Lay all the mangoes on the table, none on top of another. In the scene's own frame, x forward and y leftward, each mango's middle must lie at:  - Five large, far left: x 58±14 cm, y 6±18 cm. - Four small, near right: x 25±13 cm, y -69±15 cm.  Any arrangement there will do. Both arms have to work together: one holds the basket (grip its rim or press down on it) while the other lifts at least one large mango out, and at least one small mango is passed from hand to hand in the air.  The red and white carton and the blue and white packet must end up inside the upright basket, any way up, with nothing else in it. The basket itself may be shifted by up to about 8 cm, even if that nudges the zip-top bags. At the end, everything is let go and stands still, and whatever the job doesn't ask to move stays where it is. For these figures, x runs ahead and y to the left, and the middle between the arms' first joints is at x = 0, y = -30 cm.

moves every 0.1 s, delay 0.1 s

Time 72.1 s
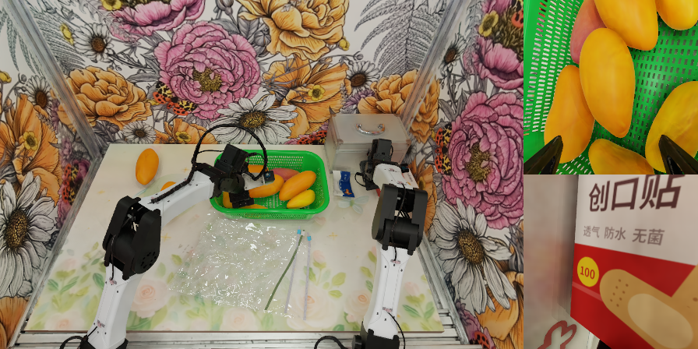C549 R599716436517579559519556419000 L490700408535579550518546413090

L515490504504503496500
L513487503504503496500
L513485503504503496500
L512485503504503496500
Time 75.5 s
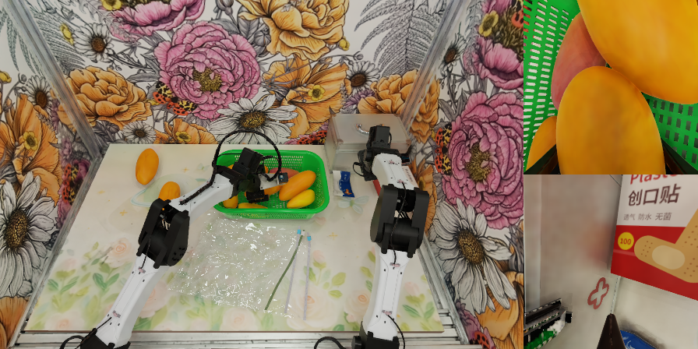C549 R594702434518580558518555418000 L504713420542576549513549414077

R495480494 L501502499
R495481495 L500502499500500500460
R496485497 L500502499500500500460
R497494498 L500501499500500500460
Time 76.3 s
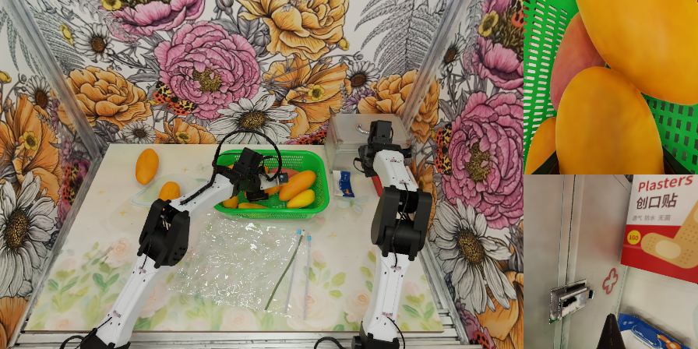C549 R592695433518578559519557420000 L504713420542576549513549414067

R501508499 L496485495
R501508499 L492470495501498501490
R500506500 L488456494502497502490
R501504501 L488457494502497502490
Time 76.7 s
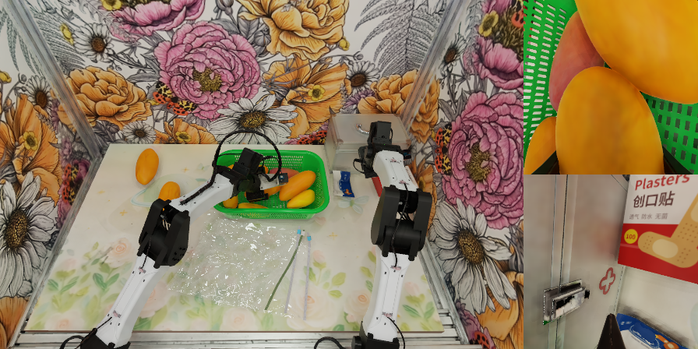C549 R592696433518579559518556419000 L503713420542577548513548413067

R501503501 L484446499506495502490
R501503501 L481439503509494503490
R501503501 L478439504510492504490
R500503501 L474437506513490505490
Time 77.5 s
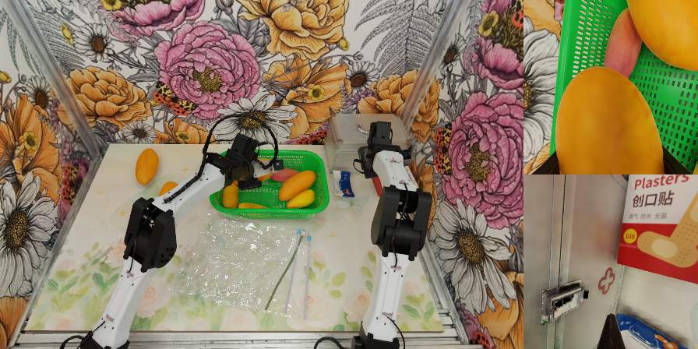C549 R592696433518579559518556419000 L494692420529574561516559421067

R500502501 L463449516519486506490
L460443520522485504490
L457439524524485502490
L455439526525485500490
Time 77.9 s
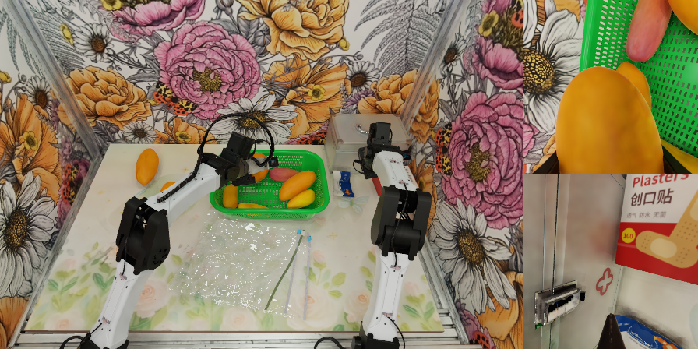C549 R592697433518579558518555419000 L485687423516568572519569430067

L455442527525486498490
L455445528525487495490
L456449528524489493490
L457450529524491491490
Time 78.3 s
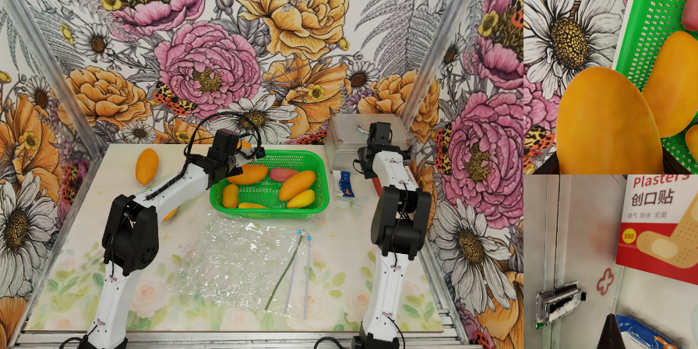C549 R592697433518579558518556419000 L473682431508556583525579444067

L459453529523493488490
L460454528522495486490
L463459526518496484490
L465463524515496483490
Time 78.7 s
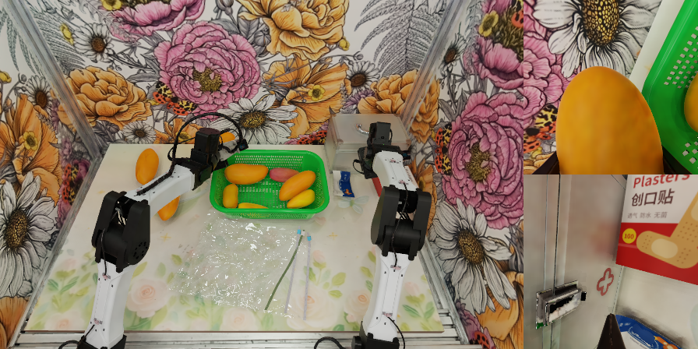C549 R592697433518579558518556419000 L461681438505546589533583455067

L467473520510496481490
L468487517505495481490
L470501514498494482490
L470512512493492482490
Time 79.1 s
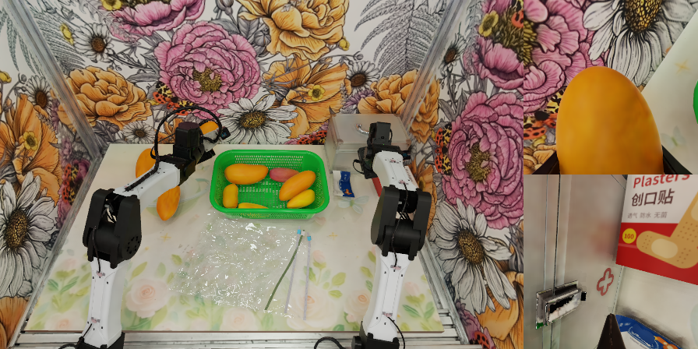C549 R592697433518579558518556419000 L448678445506540591549579462066

L472522510488491483490
L473526507485489484490
L473529504482488485490
L474531501481487486490
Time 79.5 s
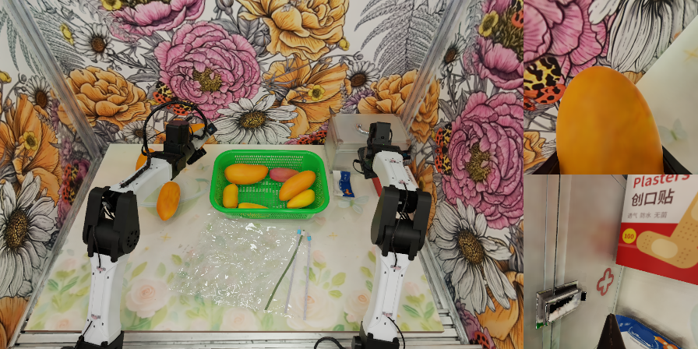C549 R592697433518579558518556419000 L440686448504550587561567458066

L474534499480485487490
L473538497479484488490
L475539496480484490490
L477537494481486491490
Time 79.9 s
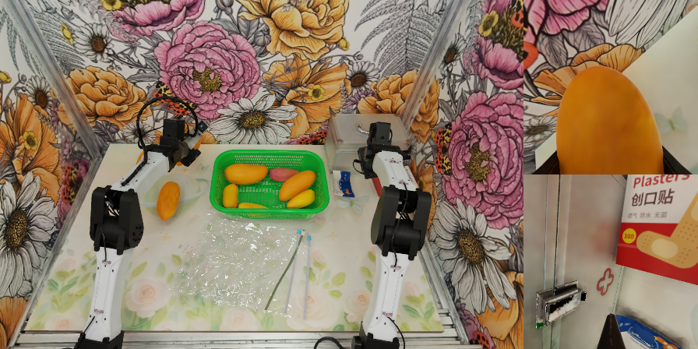C549 R592697433518579558518556419000 L433695450500564576573552456066

L481530493485488493490
L484524493488490495490
L488518494491491496490
L490514496494493497490
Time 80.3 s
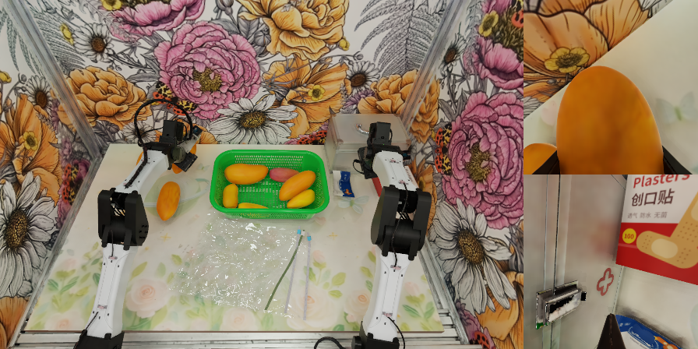C549 R592697433518579558518556419000 L429705448496575566580542457066

L491511497496493497490
L490509498497494498490
L491503501498495498490
L492502502500496499490
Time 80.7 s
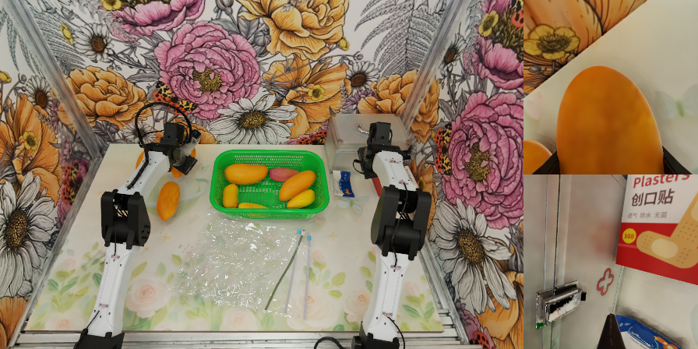C549 R592697433518579558518556419000 L428711447495579561582537457066

L492502502500496499490
L493505500500496499490
L493506500500496499490
L493506500500496499490
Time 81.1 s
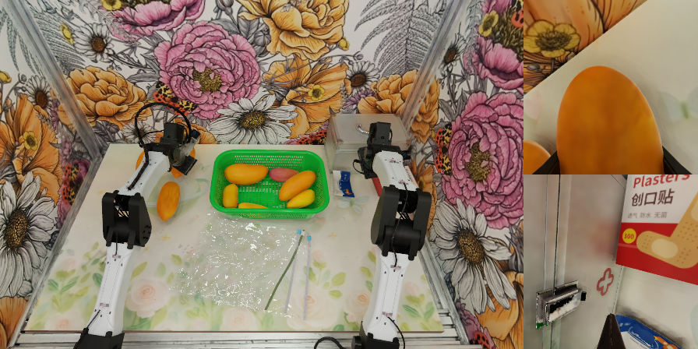C549 R592697433518579558518556419000 L427711447495580560583537458066

L493503501500497500490
L494500502501497500490
L493500502501497500490
L493499503501497500490
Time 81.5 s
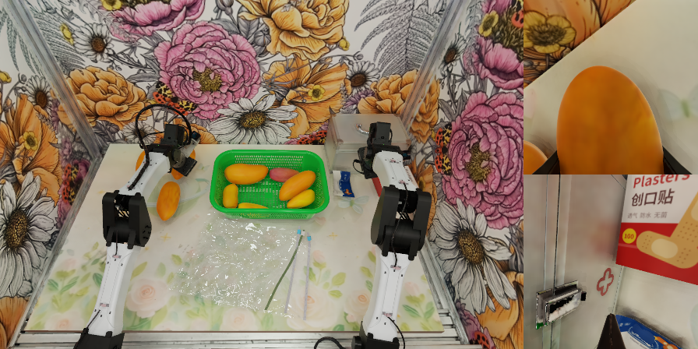C549 R592697433518579558518556419000 L427713447495580560583536458066

L494499502501497500490
L496498502
L498497502
L500497502
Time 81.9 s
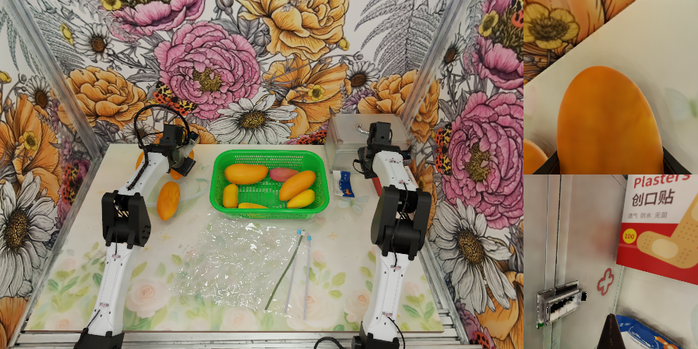C549 R592697433518579558518556419000 L426713447495580559584536460066

L500497502
hold
hold
hold
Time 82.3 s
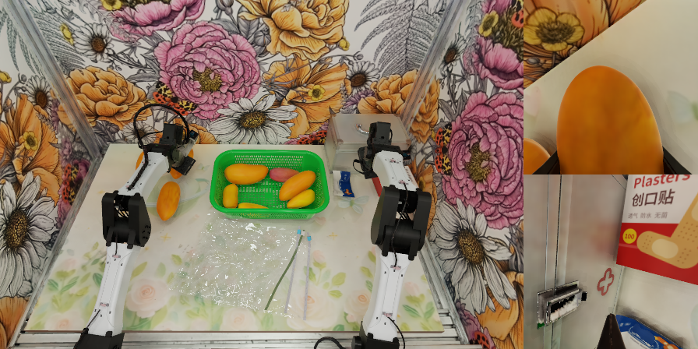C549 R592697433518579558518556419000 L426712448494579560585536461066

hold
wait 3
L500500499500500500525
L500500499500500500525
L501500499500500500522
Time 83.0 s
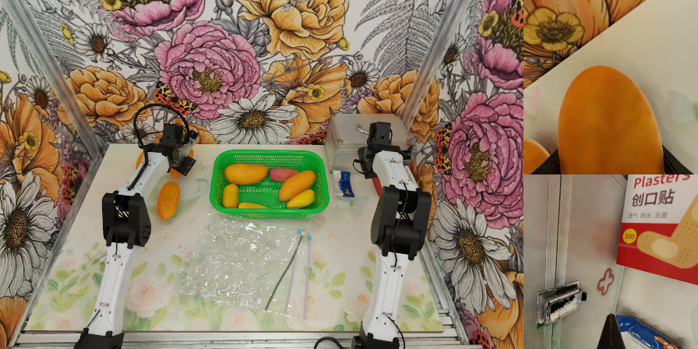C549 R592697433518579558518556419000 L426712448494580560585536461089

hold
L502482490
L504464481501499499500
L509444474505497499500
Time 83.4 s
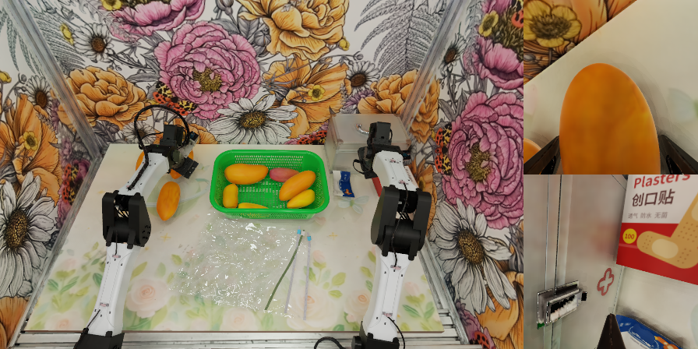C549 R592697433518579558518556419000 L425714445493582557585535460090

L514424474511496498500
L515432487513497498489
L520439491516496497489
L519452490516493497493
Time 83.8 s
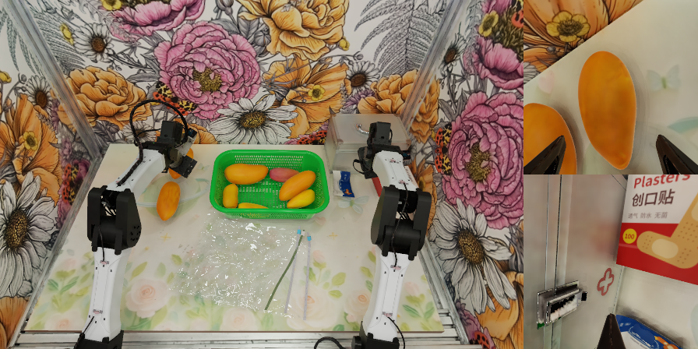C549 R592697433518579558518556419000 L428700438492578561586537464082

L522463482516490496490
L528457483520489495491
L533450485524489493487
L534447487526488491491
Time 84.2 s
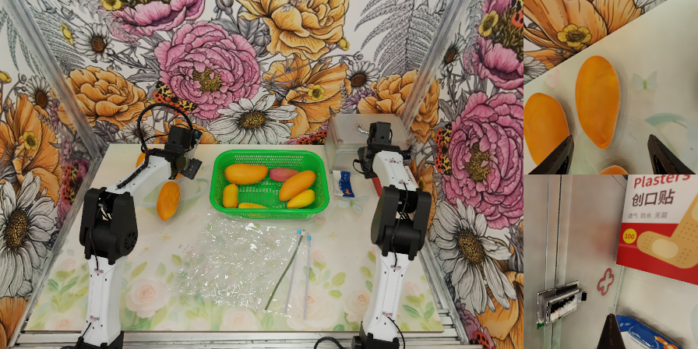C549 R592697433518579558518556419000 L437695430488571569589539475066

L533450487523489489494
L532455487520489488500
L532461484514491486500
L532467481509493485500
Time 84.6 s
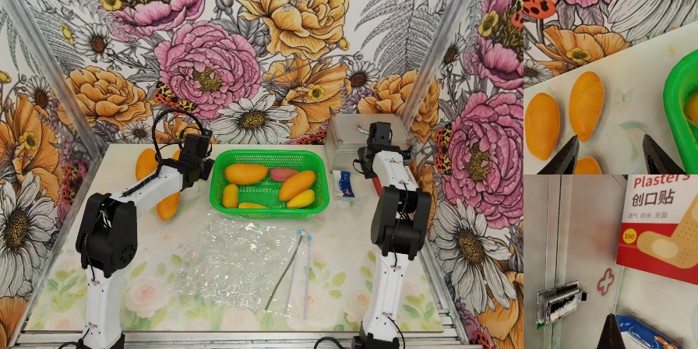C549 R592697433518579558518556419000 L450687426487561578593535488061

L533473478502495485500
L533479475497496485500
L532485472493495486500
L533487471492494487500
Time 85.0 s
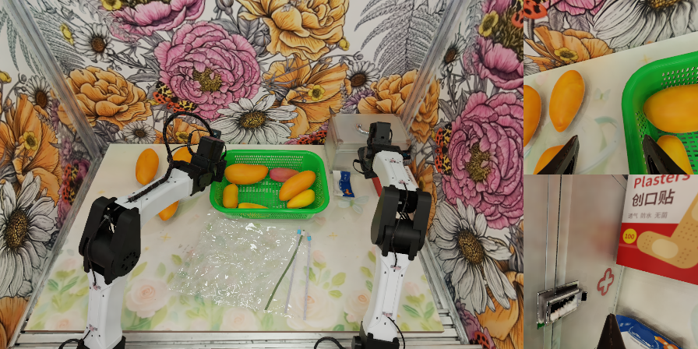C549 R592697433518579558518556419000 L461685419492563577597522491061

L532493468489492490500
L531502466487491493500
L527514465485488498500
L521526463482486502500
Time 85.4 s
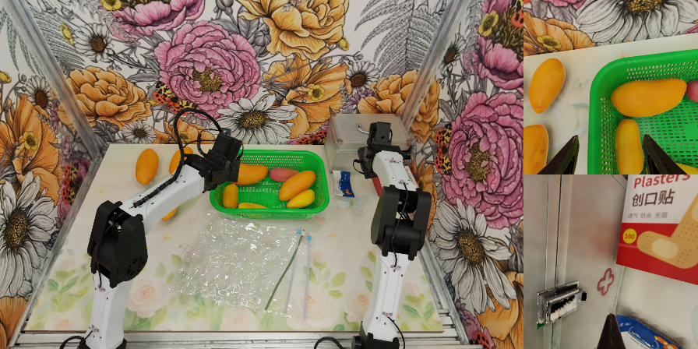C549 R592697433518579558518556419000 L472680413496568573599512495061

L508526471485488504500
L502526474486488506500
L498523478488488506500
L501520483490488506500
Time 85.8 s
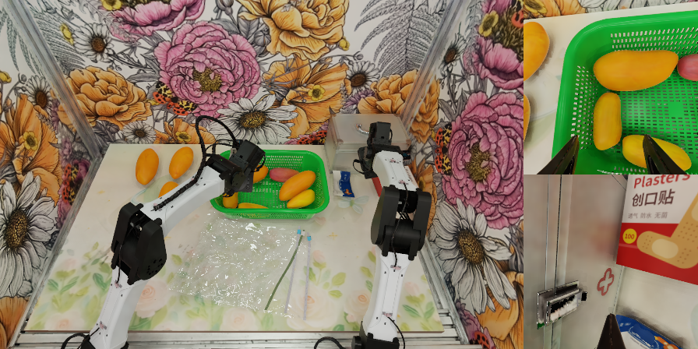C549 R592697433518579558518556419000 L480688405488578561599512504061

L497517485492491506500
L496516488494494506500
L493513492496496505500
L493511498498497504500
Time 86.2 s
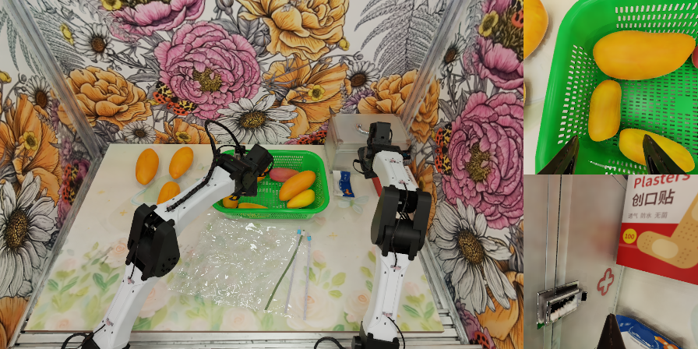C549 R592697433518579558518556419000 L481693403482582555598515509061

L494510501498497503500
L495511501498498504500
L496511501498498504500
L496510500498498504500
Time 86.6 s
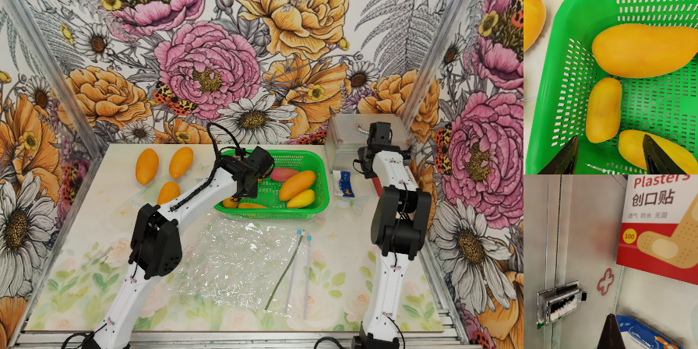C549 R592697433518579558518556419000 L481696403481582554598516511061

L495508501499498503500
L495505500499498503500
L495503499499499503500
L495502499499499503500
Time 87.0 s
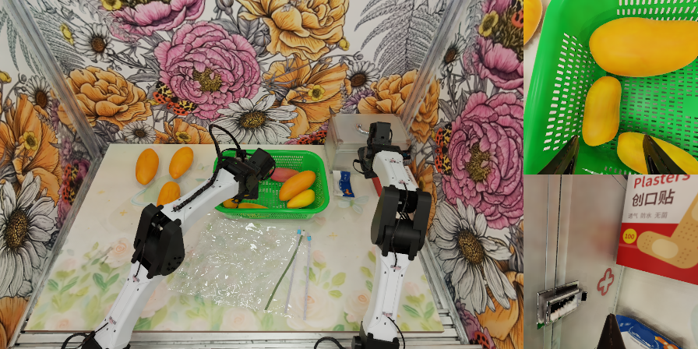C549 R592697433518579558518556419000 L482698403480583553598516511061

L494501499499499503500
L495501499499499503500
L495501499499499503500
L495502499500499503500
L495501499
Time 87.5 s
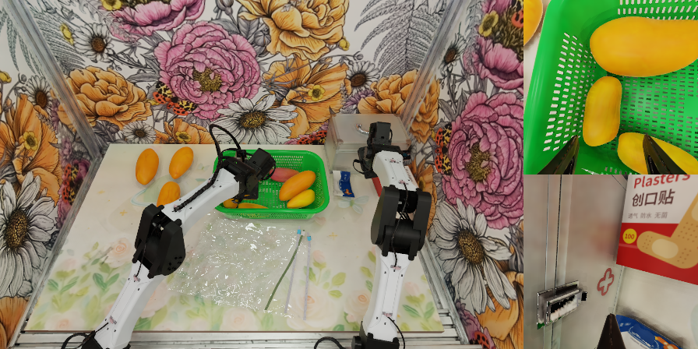C549 R592697433518579558518556419000 L481698403479582553598517512061

L496501499
L497502499
L498502498
hold
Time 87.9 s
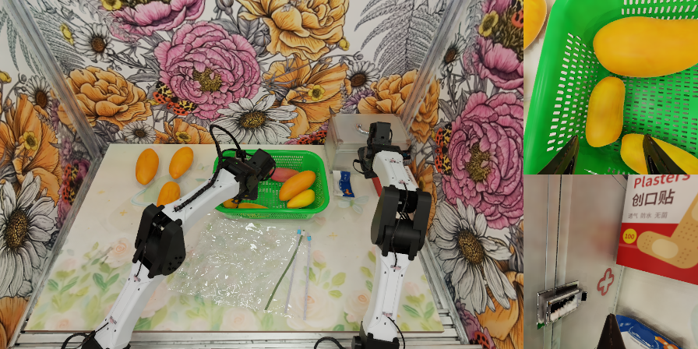C549 R592697433518579558518556419000 L480699403477582552597519512061

hold
L501497500
L501496501
L501496501
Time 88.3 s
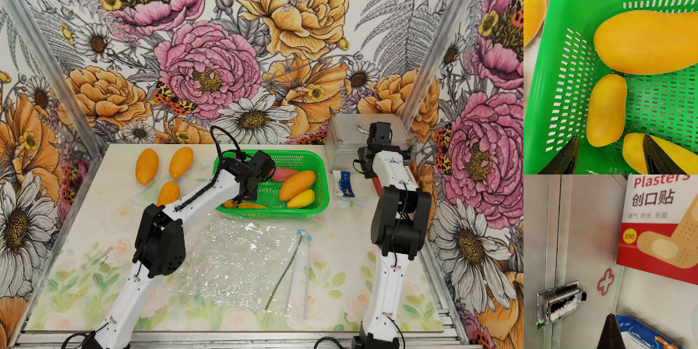C549 R592697433518579558518556419000 L480699403477582552597520512061

L501496501
R494494497499493498500 L500504507504499495500
R488487494497485496500 L498512514507498492500
R481481491497479493500 L497517519508497491505
R476474488499475492500 L500511526510497488505
R472466487503473491500 L504503527510499489500
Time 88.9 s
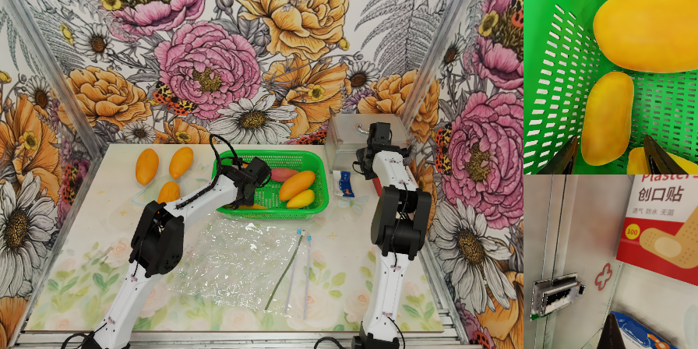C549 R590697432514581558532551420000 L477708406477581554597517516065

R470463486506472490500 L504505522507500492500
R470464488510473489514 L506503518505502493500
R470467491512474488509 L507507515502502495500
R470469492515476487519 L506513512500503497500
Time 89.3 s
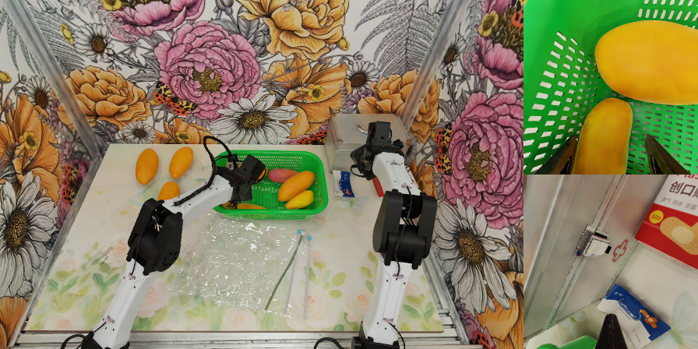C549 R582690426506577563555550433011 L476708412480578559598510519065

R471467495518477486511 L505517510499503498500
R472466495520479485521 L504519510499503498486
R473463497523481485514 L503518510499503498486
R474462498525483484522 L504514508499503498492
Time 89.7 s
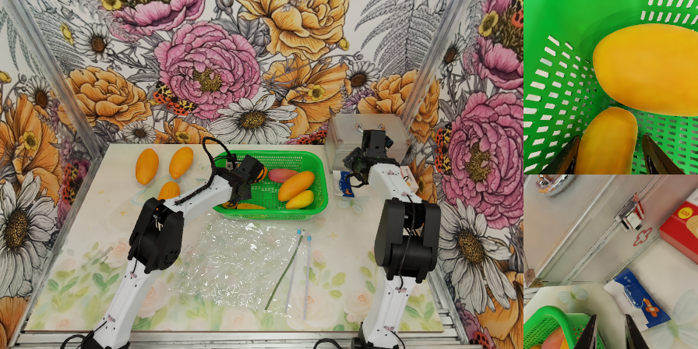C549 R575687423502570571571549450031 L475711414480578559598509520056

R474462498526484484515 L505512505498504499500
R475462498527486484521 L506511503498504499500
R476461498528487483513 L507510502498504499500
R476461497528489483520 L506510502498503499460
